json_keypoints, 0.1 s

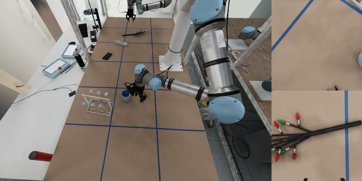R 510 -693 155, -1 0 -100, 100 -3 -1, 57. L 367 605 157, 1 12 -99, 61 -79 -9, 73. Camera 373 1108 1006, 2 -57 -82, -100 -4 0
{"right": {"points": [510.7, -692.4, 275.3, 471.2, -691.6, 155.7, 547.9, -694.1, 155.0]}, "left": {"points": [365.4, 590.1, 275.6, 394.8, 568.0, 152.3, 338.3, 641.5, 160.8]}}

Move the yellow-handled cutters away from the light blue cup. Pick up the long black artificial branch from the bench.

{"right": {"points": [515.0, -663.7, 256.0, 479.9, -679.4, 136.1, 549.9, -648.9, 136.0]}, "left": {"points": [324.3, 512.7, 252.4, 365.3, 499.3, 131.0, 292.5, 557.8, 136.0]}}
